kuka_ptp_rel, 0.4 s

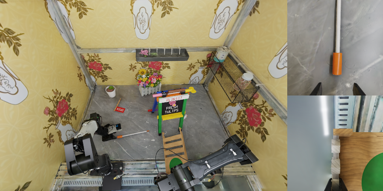R joints 108 85 68 -79 -3 20, -84 -102 133, -1 -14 -99, 100 -2 -1, 10. L joints 16 78 39 -52 27 95, 202 281 59, 12 -47 -87, -97 -22 -1, 43. Camera -140 64 889, 65 0 -76, -1 -100 -1

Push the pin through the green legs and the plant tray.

R: PTP_REL {A1 -0.04, A2 0.02, A3 0.02, A4 -0.20, A5 0.08, A6 0.02}
R: GRIP(0.0)
L: PTP_REL {A1 4.90, A2 4.97, A3 -2.12, A4 2.11, A5 9.50, A6 6.16}
L: GRIP(38.1)
